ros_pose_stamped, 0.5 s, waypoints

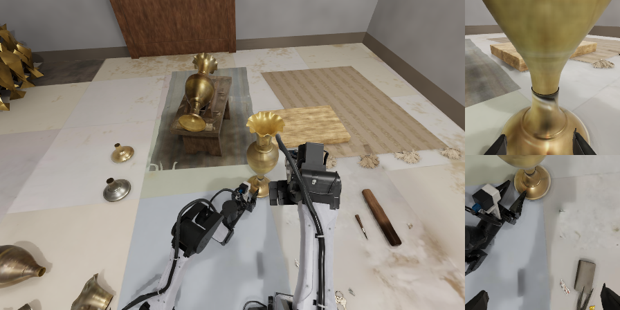R 267 -237 322, 48 0 -88, -3 -100 -1, 92. L 463 -156 71, 80 -60 1, -60 -80 0, 52. Camera -76 -66 891, 67 -2 -74, -6 -100 -4
right_pose: {position: {x: 0.2674, y: -0.2367, z: 0.3218}, orientation: {x: -0.969, y: 0.014, z: -0.247, w: 0.002}}
right_gripper: {position: 0.0918}
left_pose: {position: {x: 0.4626, y: -0.1562, z: 0.0708}, orientation: {x: 0.669, y: -0.222, z: 0.673, w: 0.224}}
left_gripper: {position: 0.0522}

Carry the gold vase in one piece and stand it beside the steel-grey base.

right_pose: {position: {x: 0.2674, y: -0.2368, z: 0.3219}, orientation: {x: -0.969, y: 0.014, z: -0.247, w: 0.002}}
left_pose: {position: {x: 0.5142, y: -0.1991, z: 0.0709}, orientation: {x: 0.637, y: -0.214, z: 0.703, w: 0.233}}
left_gripper: {position: 0.0512}
